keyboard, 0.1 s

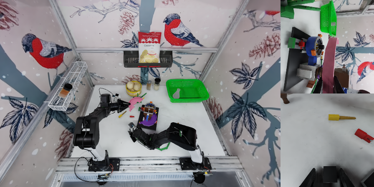R -67 881 359, -60 51 62, 71 -2 70, 39. L -87 733 503, 92 24 31, 25 -97 3, 16. Camera 901, 0 76 65, 100 -1 0

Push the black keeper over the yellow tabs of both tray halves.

L> x16
